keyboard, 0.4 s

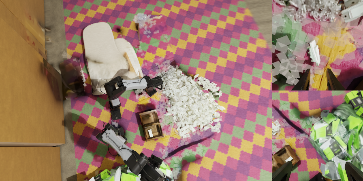R 105 979 -129, 43 88 -21, -46 1 -89, 92. L 112 1234 410, 15 99 8, 59 -3 -80, 30. Camera 1292, 0 95 32, 100 0 0

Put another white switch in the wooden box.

L> s1 x2
